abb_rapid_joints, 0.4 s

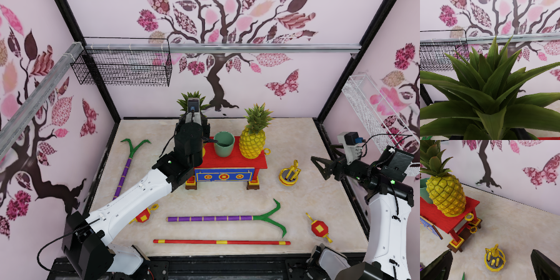R joints -33 60 58 -37 -58 -33, 295 -324 300, 80 49 -34, 52 -85 0, 91. L joints -40 81 73 5 -42 1, 397 112 385, 100 2 -4, 2 -100 -5, 39. Camera -118 65 880, 63 -1 -77, -1 -100 0
T_ROB_R: MoveAbsJ [-33.0,59.5,58.1,-37.4,-57.7,-33.4], vmax, fine, tool0;
T_ROB_R: g_MoveTo 91.2;
T_ROB_L: MoveAbsJ [-40.3,81.0,72.8,5.1,-42.4,0.8], vmax, fine, tool0;
T_ROB_L: g_MoveTo 39.1;

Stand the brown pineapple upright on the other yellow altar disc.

T_ROB_R: g_MoveTo 91.6;
T_ROB_L: MoveAbsJ [-40.6,81.8,68.5,13.8,-43.1,0.1], vmax, fine, tool0;
T_ROB_L: g_MoveTo 0.0;
